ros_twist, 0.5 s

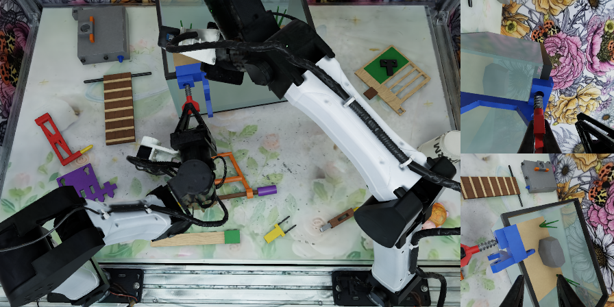R 404 54 286, 54 46 -70, 83 -18 52, 35. L 331 96 187, 99 15 0, -3 20 98, 9. Camera -1 3 844, 34 2 -94, 1 -100 -2

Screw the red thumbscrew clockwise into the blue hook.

right_twist: {linear: {x: 0.000, y: 0.000, z: 0.000}, angular: {x: 0.00, y: 0.00, z: 0.00}}
right_gripper: {position: 0.035}
left_twist: {linear: {x: 0.007, y: 0.005, z: 0.000}, angular: {x: 0.01, y: 0.00, z: -0.01}}
left_gripper: {position: 0.000}
